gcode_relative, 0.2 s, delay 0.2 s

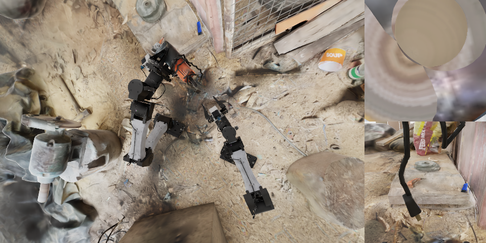R 211 32 245, 55 83 -4, 83 -55 0, 61. L 312 219 450, 98 -21 -1, 9 39 92, 54. Camera 167 -50 1118, -11 18 -98, 39 -90 -21

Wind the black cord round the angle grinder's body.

T1 G91 G1 X-1.6 Y0.9 Z2.1 A0.0 B0.0 C0.0 S60.3
T2 G91 G1 X0.3 Y0.0 Z8.6 A-0.6 B-2.3 C-0.4 S13.5
